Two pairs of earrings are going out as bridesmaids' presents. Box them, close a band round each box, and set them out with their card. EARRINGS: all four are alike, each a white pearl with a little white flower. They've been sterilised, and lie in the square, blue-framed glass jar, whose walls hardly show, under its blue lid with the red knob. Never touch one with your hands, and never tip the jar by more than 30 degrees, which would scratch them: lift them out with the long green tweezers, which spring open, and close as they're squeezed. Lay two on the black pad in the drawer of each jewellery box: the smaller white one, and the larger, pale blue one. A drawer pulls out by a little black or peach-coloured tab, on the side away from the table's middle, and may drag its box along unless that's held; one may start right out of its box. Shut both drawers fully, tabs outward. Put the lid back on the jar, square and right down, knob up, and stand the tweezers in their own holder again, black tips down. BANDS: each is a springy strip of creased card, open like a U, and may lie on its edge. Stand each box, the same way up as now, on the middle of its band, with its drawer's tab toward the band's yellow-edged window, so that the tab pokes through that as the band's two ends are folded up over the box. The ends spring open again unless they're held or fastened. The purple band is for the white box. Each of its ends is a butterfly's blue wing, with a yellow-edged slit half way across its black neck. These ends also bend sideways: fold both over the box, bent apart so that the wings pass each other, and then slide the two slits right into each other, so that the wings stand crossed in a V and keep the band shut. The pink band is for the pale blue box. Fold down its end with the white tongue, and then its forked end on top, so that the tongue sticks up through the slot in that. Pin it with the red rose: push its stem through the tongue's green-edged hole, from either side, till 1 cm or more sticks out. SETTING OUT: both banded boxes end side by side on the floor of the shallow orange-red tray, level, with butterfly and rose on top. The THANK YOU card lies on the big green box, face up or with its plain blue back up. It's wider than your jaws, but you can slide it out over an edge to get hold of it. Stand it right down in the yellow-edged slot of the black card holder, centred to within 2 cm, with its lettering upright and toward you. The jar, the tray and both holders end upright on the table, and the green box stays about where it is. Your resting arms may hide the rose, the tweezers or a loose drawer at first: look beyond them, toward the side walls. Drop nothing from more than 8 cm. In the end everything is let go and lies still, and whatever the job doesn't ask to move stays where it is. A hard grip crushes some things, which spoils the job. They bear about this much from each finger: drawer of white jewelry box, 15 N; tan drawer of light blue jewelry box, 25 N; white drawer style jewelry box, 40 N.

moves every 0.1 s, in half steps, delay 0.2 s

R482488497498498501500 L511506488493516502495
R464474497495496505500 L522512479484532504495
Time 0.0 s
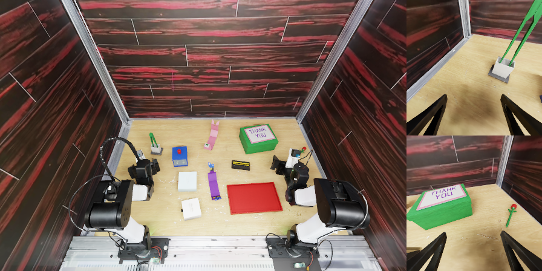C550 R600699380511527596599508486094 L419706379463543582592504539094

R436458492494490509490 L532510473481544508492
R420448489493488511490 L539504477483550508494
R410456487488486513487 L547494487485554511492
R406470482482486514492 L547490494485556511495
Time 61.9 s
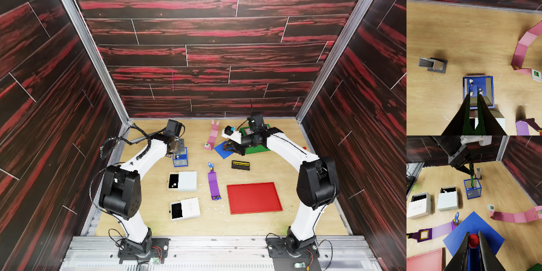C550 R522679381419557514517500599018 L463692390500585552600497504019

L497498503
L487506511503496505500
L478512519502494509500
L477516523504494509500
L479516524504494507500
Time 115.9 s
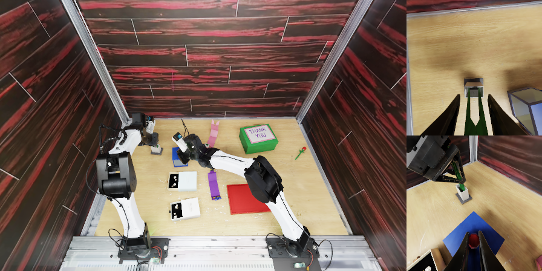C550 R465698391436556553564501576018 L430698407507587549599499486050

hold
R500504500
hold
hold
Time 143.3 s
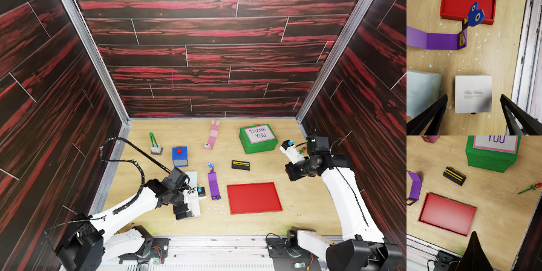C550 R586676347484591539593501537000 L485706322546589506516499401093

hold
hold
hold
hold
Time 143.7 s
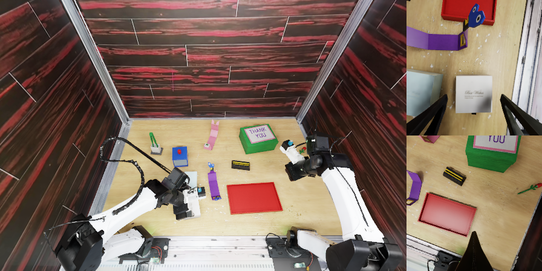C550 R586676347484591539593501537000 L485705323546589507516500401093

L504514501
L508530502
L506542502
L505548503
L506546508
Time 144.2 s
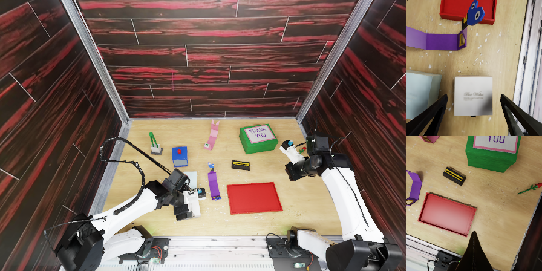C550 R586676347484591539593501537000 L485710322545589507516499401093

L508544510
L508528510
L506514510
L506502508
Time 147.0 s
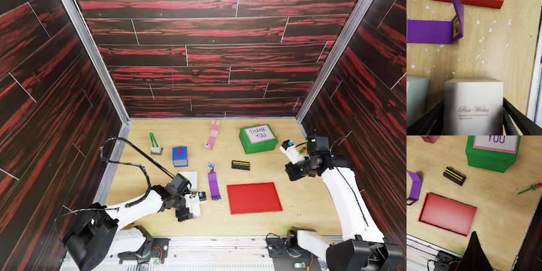C550 R586676347484591539593501537000 L485717322545589507516499401080

L501496502500500500494
L501496502500500500495
L501496502500500500495
L501496502500500500507
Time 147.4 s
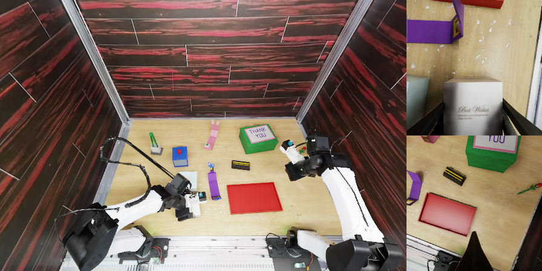C550 R586676347484591539593501537000 L485717322545589507516499401078

L501496502
L501496502
hold
hold
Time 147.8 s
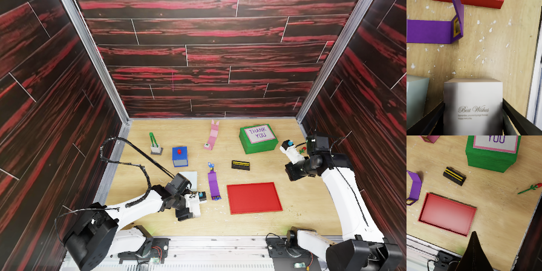C550 R586676347484591539593501537000 L485717322545589506516499401078

hold
hold
hold
hold
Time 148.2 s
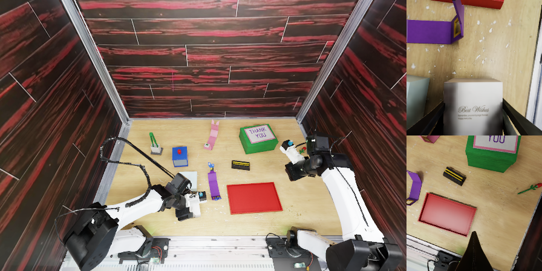C550 R586676347484591539593501537000 L485717322545589506516499401078

L502472501
L502444501
L503422505499492502500
L502418507497484503500
L498432506489474512500
L496444507483464516500
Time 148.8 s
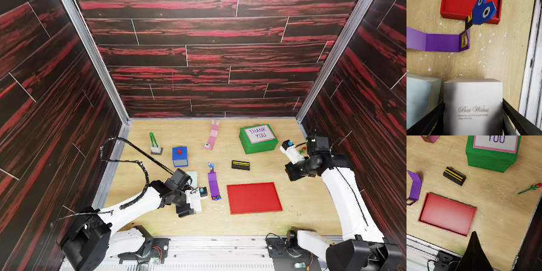C550 R586676347484591539593501537000 L488704326546588510519501402078

L495450511481458518500
L496456514483454518500
L496470514483452518500
L500480516485452517500
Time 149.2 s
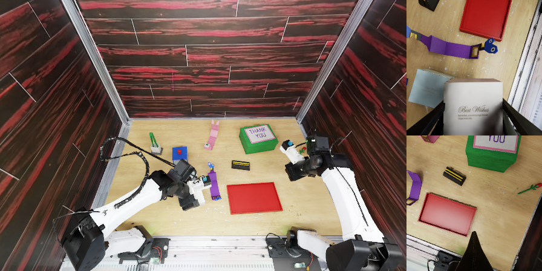C550 R586676347484591539593501537000 L490694329540591512534497406078

L501494519490450516500
L503500521492450514500
L506502524495448513500
L509502529497448512500
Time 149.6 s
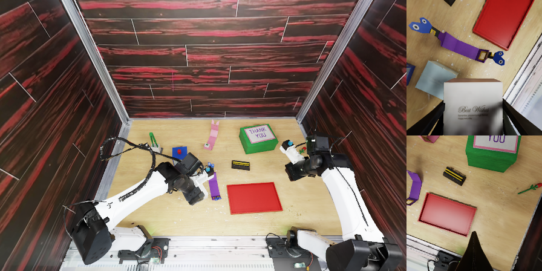C550 R586676347484591539593501537000 L492691332531594515553495415078

L510502532499448510500
L511502530500448508500
L511502530502448509500
L513502530504448507500
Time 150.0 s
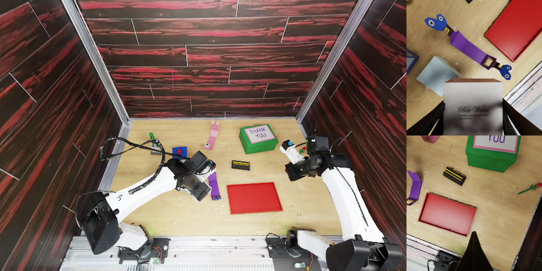C550 R586676347484591539593501537000 L496691336522596519573497432078

L515502529504448507500
L513502528507446506500
L513502530509446506500
L513502530509446504500
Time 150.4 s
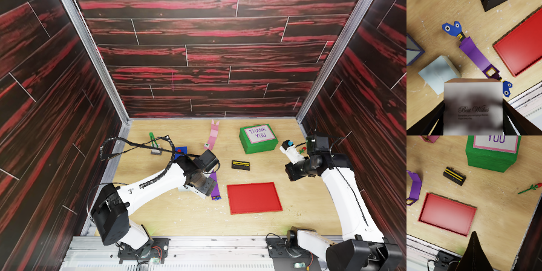C550 R586676347484591539593501537000 L499691340516596524585499447078

L513502530511448505500
L513502528511448505500
L514502526514448504500
L514502526515448504500
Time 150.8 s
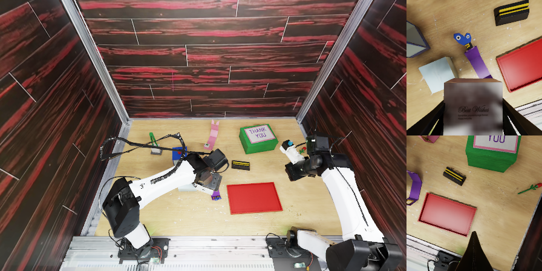C550 R586676347484591539593501537000 L505691344509595531596501471078

L512502526516448502500
L512502526518448503500
L519506530521448497500
L526512534524450494500
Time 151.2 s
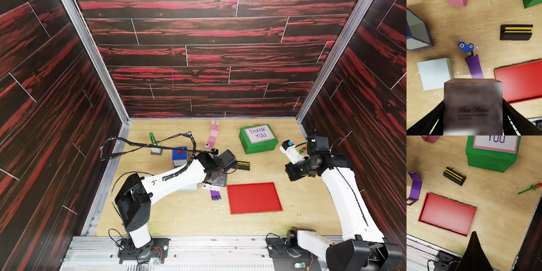C550 R586676347484591539593501537000 L509691347503593536600500490078

L512540524519462499500
L498564516514472502500
L489574512509482504500
L485580509507488506500
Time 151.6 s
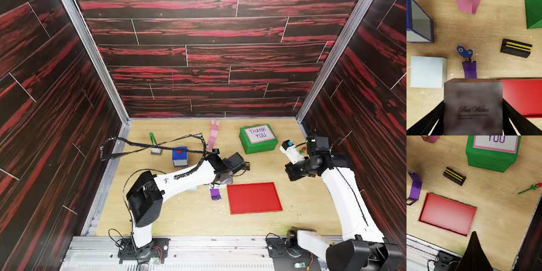C550 R586676347484591539593501537000 L513695350499591542600498508078

L491578510507492506500
L493574511509494504500
L493552511509496504500
L492530508509496504500
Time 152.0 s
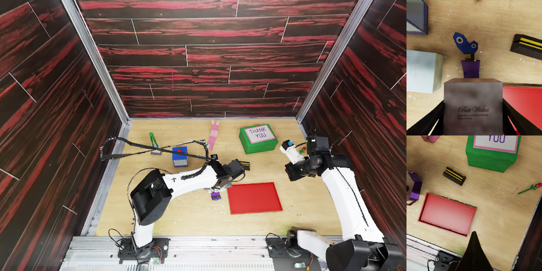C550 R586676347484591539593501537000 L512707349496591542599499512078

L492514508509496504500
L490510508507496504500
L484512504507496506500
L483512502506496508500
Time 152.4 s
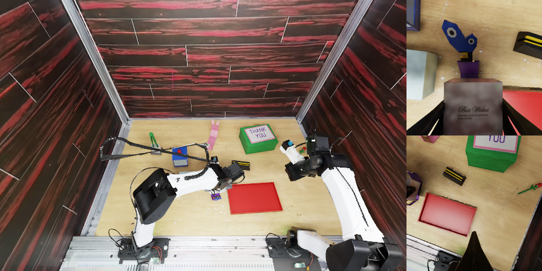C550 R586676347484591539593501537000 L513709350498590543599497512078

L483512502504496507500
L483512502504496509500
L483512502504498509500
L483512502504498509500
L483512502504498509500
L483512502504498509500
L483512502504498509500
L483512502504498507500
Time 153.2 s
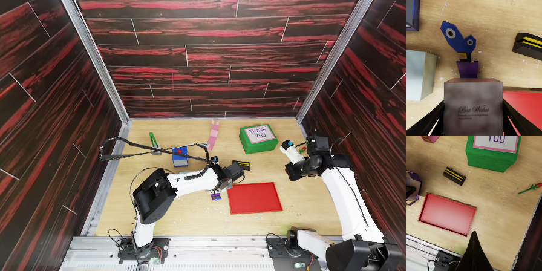C550 R586676347484591539593501537000 L513709350498590543599497512078

L485510500502498507500
L492508500
hold
hold
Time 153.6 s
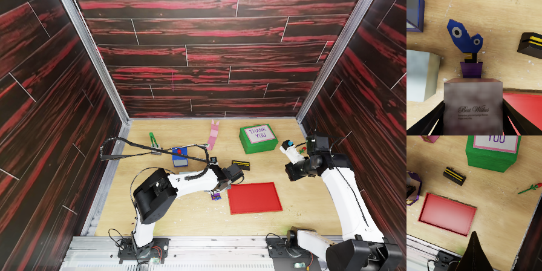C550 R586676347484591539593501537000 L512710351495589544599500513078

hold
hold
hold
hold
hold
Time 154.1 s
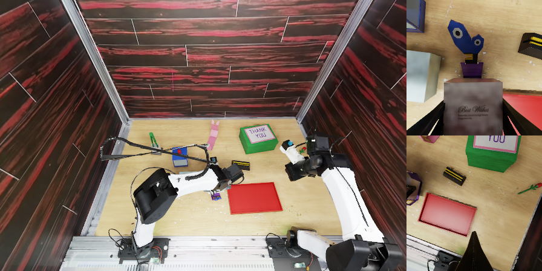C550 R586676347484591539593501537000 L511710351494589545599500513078

hold
L499508498
L497516497502498501500
L497524497
L500524500
L501520502
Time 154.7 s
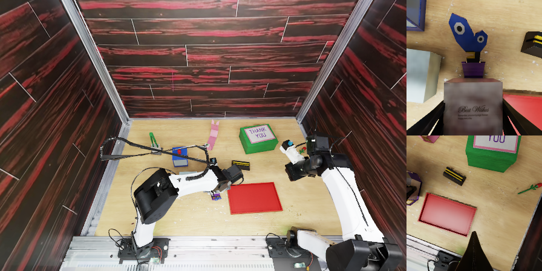C550 R586676347484591539593501537000 L511712350493589545599501514078

L505514505
L505512505
L505512503
L501508502
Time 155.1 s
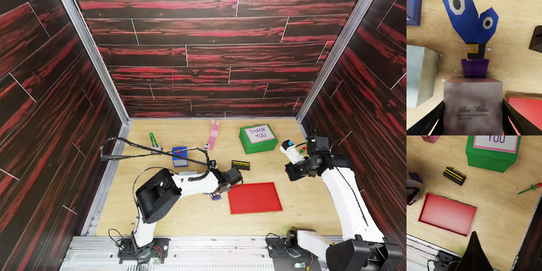C550 R586676347484591539593501537000 L511715350493589545599501514078

L501504502
hold
hold
hold
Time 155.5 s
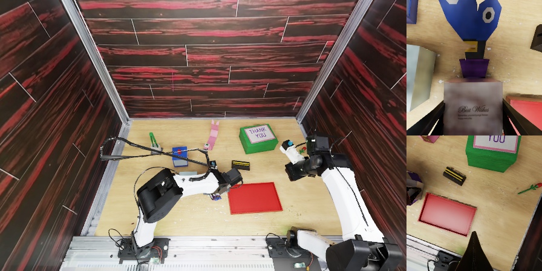C550 R586676347484591539593501537000 L511716350493589545599500514078

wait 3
L503490503499508496500
L505482505500518492500
L505482505500524494500
L508482502498528493500
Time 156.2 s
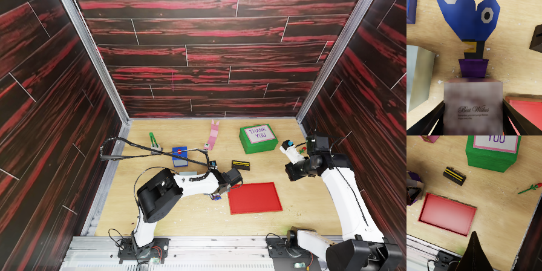C550 R586676347484591539593501537000 L511717350495588547599500510078

L508482502497528495500
L508482500498528493500
L508482500500530494500
L506482500500530494500
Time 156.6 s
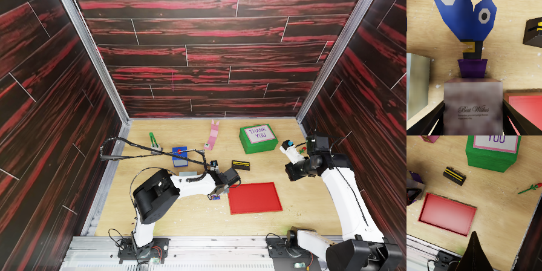C550 R586676347484591539593501537000 L511717351501588547600499499078

L507486498498516499500
L505490495497504503500
L505490495
L505490497
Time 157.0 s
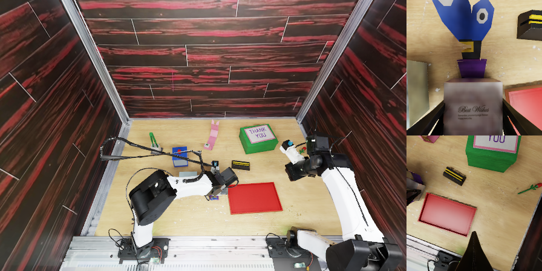C550 R586676347484591539593501537000 L511716350504588547600500492078

L506496502
L506500502501500496500
L506500502
L506500502
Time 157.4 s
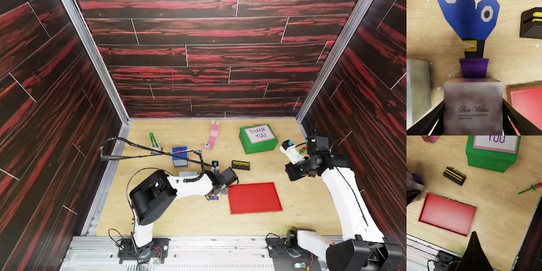C550 R586676347484591539593501537000 L511717350502589546600501493078

L506500502
L504500501
L504500501
hold
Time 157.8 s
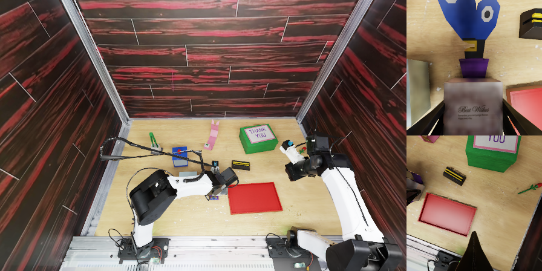C550 R586676347484591539593501537000 L511717350503589546600501493078

hold
hold
hold
hold
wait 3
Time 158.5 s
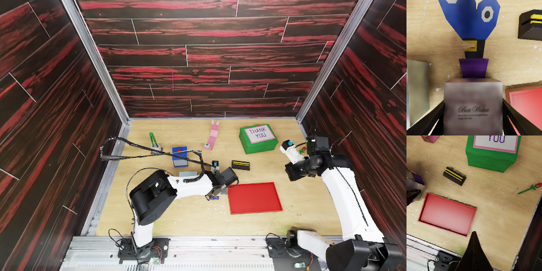C550 R586676347484591539593501537000 L511717350503588547600500493078

L501498498500500500516
L499496498499500502516
L499496498499500502510
L499496498
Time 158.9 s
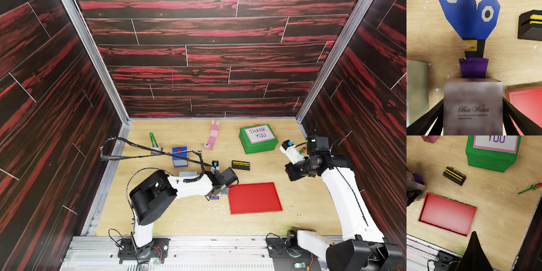C550 R586676347484591539593501537000 L511717350504588547600500493093

L499494498
L499496498
L499496498
L499496498
L499496498
L499496498
L499496498
L499496498
L500494500
L500494500
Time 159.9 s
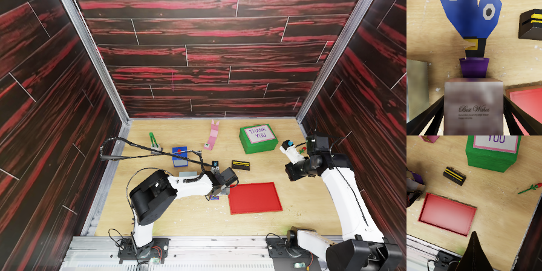C550 R586676347484591539593501537000 L511717350503589546600500493093

L501494502
L503494503
L503492503
R480498513501492504514 L505464503503500497500
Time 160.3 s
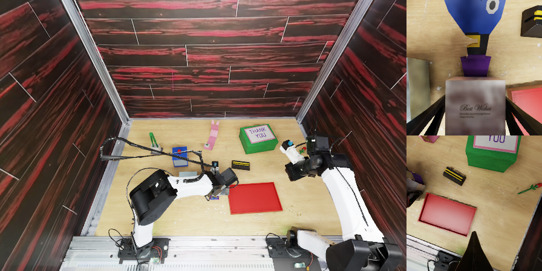C550 R586676347484591539593501537000 L511717350502589546600501493093

R462498527504484509506 L507436506503500495500
R448502534502478515500 L507420506503500495500
R439500534501476519500 L507410506506500493500
R436496533501474521505 L500398500505504495500
R432492532500474523505 L493388496502508501500
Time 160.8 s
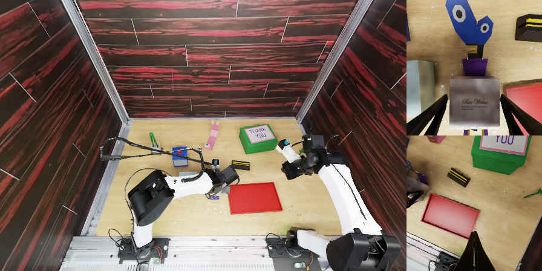C550 R580679350475590535590508544003 L511708350503588547600500493093

R430492531500472525505 L493404486502524499495
R430494529500472525500 L496424476503538497495
R431494527500472525500 L490452466502550499494
R429492527500472525500 L491470464504556501494
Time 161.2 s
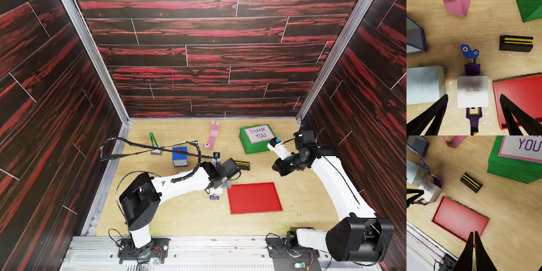C550 R571680354462588528583519553006 L511695349509587548599499483088

R429492527499470527500 L496476468508560502494
R427492526499470527500 L503472472511560499494
R427494524499470527500 L509468475516560496494
R428492523499470527500 L510468478518560494494
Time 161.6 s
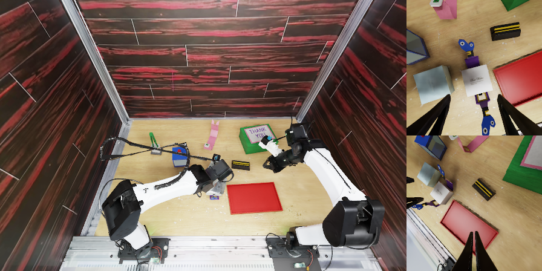C550 R562682358450584519573529562006 L507693343518587546591503459079

R428492523499470529506 L506468483520558493494
R428492523499472529506 L504468486522556493494
R429496512492472529505 L505468487525556492494
R429496504489472528500 L508466484525556492494
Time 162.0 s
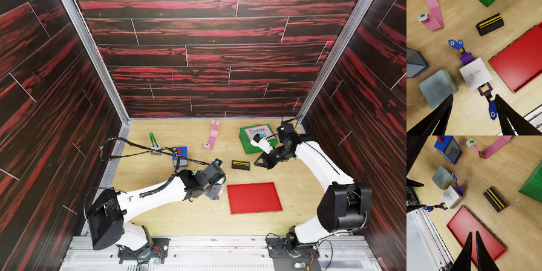C550 R553684361439578510561539569012 L505691339529584546577508437071

R431494505489470528500 L508468484527556493494
R431494505489470528500 L508468484529554493494
R430494507490472529500 L508468484531554494494
R431496505490472529500 L508468484531554492494
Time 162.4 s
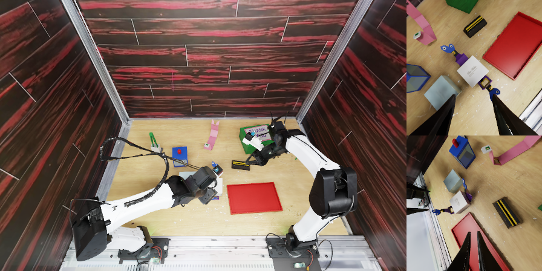C550 R544685365430571499547548574013 L503689335539580546559516421062

R431496505490472529500 L511468482533554492494
R432494507488472530500 L511470482536554491494
R433494505488472530506 L511468480536554491494
R433496503488472530506 L511468480537552491494
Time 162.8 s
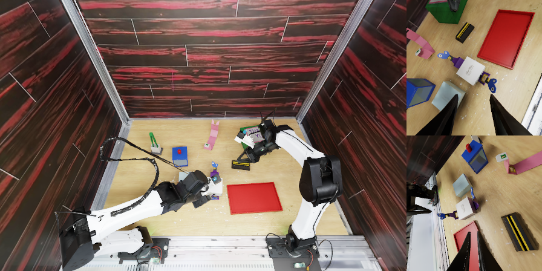C550 R536687368424564489534554577013 L501688332548575545541526413054

R435500497487474528505 L513466481540552490494
R439502496487474528500 L512468478540550490494
R444506494486478523500 L512470478542550490494
R450508493486480521500 L511470480542548490494
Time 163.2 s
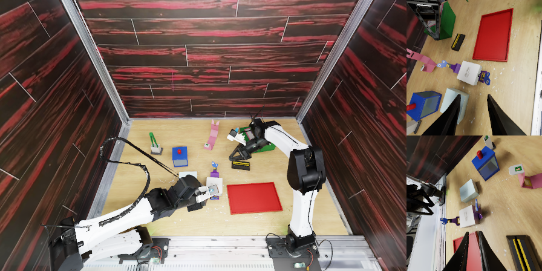C550 R527689371419555477518559578021 L500687328558569544520540411046

R462520488489486518500 L513478481544548489494
R470530488492490514500 L513484481544548489494
R477534486491494510500 L518502486536540489494
R479538486488496507500 L524514494528530489494
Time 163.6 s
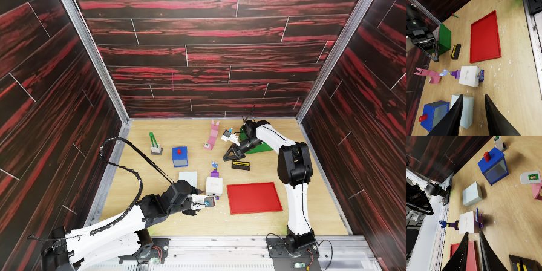C550 R522693372418548471508562578021 L498689324567562541499557418036

R481542485488498505500 L529522501520522487494
R482544483488498505500 L530522506514514485494
R486532484488498505500 L529500508513508483494
R487518488488498505500 L527480507509504482494
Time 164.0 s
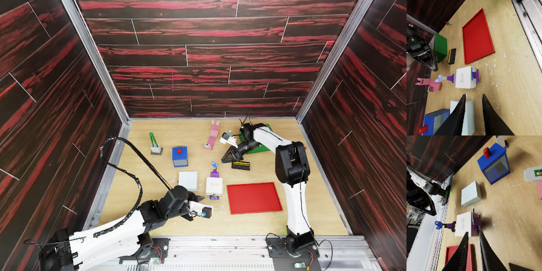C550 R521698372417547470507562578021 L499697323569561539491561421028

R494498492492500506500 L525466507509504482500
R501484496494500507500 L521468508508502484500
R501484496494500507500 L517474505506502485500
R498484493494500507500 L515476504505502487500
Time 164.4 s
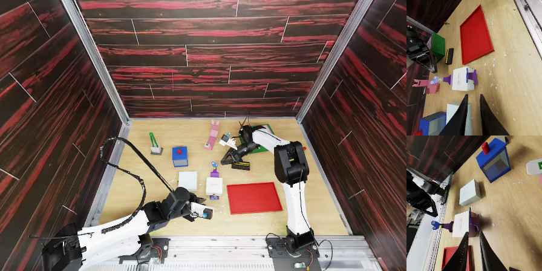C550 R520699372417547469506562578021 L500699324569560540492562422023

R496484493495500505500 L516478502505504489500
R496484493493500504500 L516480502505504489500
R496484493493500504500 L516478502503504488500
R496484493493500504500 L516478502505504487500
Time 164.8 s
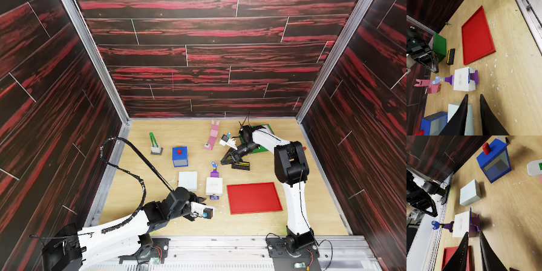C550 R520699372417547469506562578021 L500699324569560541492562422023

R496484493493500504500 L516476502505504487500
R496484493495500505500 L516476502505504487500
R497486495495500505500 L514478502503504488500
R497490497 L514478502503504488500
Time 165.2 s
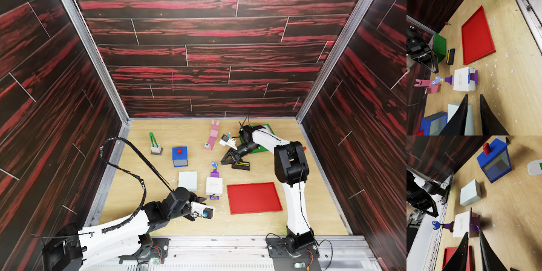C550 R520699371417545469506564577021 L500699324570559541493562422023

R497490497 L514478502503504488500
R499492498 L515478500503504488500
R499494498 L515478500503504488500
R499494498 L515480500503504488500
